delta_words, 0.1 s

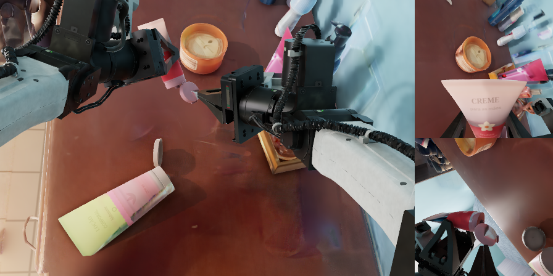R 82 568 399, -67 54 51, 20 79 -57, 0. L 10 565 462, 62 53 58, 73 -67 -16, 44. Camera 699, 13 86 49, 99 -15 0

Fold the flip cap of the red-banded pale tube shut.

R left 9 down 13 away 5 tipright 3 L left 1 tipaway 0 close 11
